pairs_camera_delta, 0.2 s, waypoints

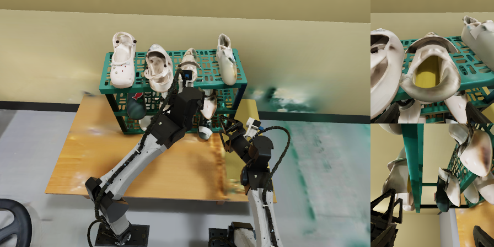R 135 8 784, -53 -66 52, 12 55 83, 93. L 7 -122 757, 7 -65 75, 100 8 -3, 80. Camera 998, 2 -55 -83

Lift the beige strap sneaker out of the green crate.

R: position x=+0 y=+1 z=+1 rotation rx=-0.3 ry=+0.0 rz=+0.0 grip=+1 | L: position x=+0 y=-33 z=+40 rotation rx=-0.1 ry=-0.8 rz=-0.1 grip=-1
